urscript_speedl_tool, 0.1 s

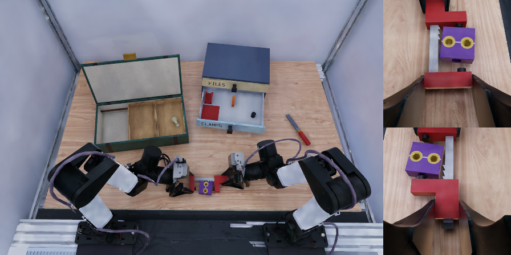R 106 955 361, -93 37 1, 0 -3 100, 28. L -17 951 346, 93 37 0, -1 2 -100, 57. Camera 974, -1 85 52, 100 1 0

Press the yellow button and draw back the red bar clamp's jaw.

speedl(in_tool([0.002, 0.000, -0.005, 0.00, 0.00, 0.00]), a=5) # right
rq_move(255) # right
speedl(in_tool([0.006, 0.000, 0.001, 0.01, 0.04, -0.01]), a=5) # left
rq_move(209) # left
